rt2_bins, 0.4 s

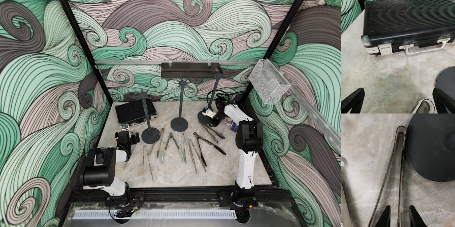R 462 -241 64, 15 17 -97, 71 -71 -1, 25. L 377 343 64, 85 16 -51, 18 -98 -1, 94. Camera -130 60 887, 65 0 -76, 0 -100 0

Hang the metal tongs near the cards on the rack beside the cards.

0 130 131 115 127 128 127 189 128 128 128 128 128 128 0
